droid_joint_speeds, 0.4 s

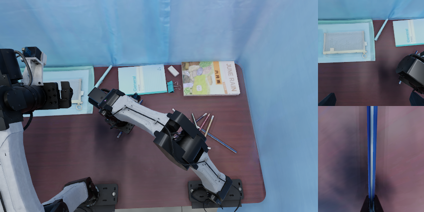R joints 53 126 100 -64 -1 85, 248 108 32, -2 1 -100, -53 -85 0, 6. L joints 12 76 99 -84 7 10, 273 268 313, 50 -1 -87, -1 -100 1, 95. Camera 15 -13 867, 35 -2 -93, -4 -100 1

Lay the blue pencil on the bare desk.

[0.00, 0.01, -0.04, 0.05, 0.00, 0.00, 1.00, 0.00, 0.00, 0.00, 0.00, 0.00, 0.00, 0.00]
